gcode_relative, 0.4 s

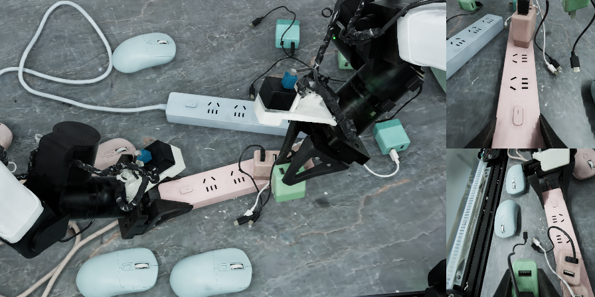R 190 -123 125, -30 66 -69, 95 11 -31, 25. L 214 24 20, 18 -86 -48, -98 -21 0, 44. Camera -119 -12 724, 50 -4 -87, -9 -100 0

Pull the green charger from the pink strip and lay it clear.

T1 G91 G1 X-15.6 Y-46.7 Z-31.5 A-0.9 B8.9 C-6.1 S0.0
T2 G91 G1 X0.0 Y0.0 Z0.0 A0.0 B0.0 C0.0 S0.0
